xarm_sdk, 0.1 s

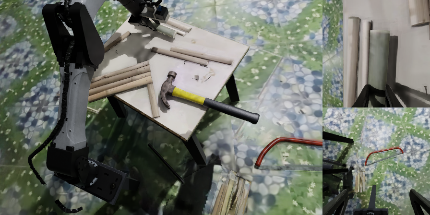R 278 -354 299, 46 0 -89, -1 -100 -1, 93. L 552 319 32, 21 -38 -90, -94 17 -29, 26. Camera 56 0 547, 33 30 -89, 36 -91 -17
right.set_servo_cartesian([277.6, -354.3, 299.2, -179.3, -27.5, -0.9])
right.set_gripper_position(849)
left.set_servo_cartesian([552.0, 318.8, 32.1, -162.1, -18.6, -105.8])
left.set_gripper_position(239)

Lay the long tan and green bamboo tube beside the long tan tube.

right.set_servo_cartesian([277.5, -354.2, 299.3, -179.3, -27.5, -0.9])
right.set_gripper_position(850)
left.set_servo_cartesian([548.2, 318.5, 17.4, -163.8, -19.2, -105.3])
left.set_gripper_position(0)
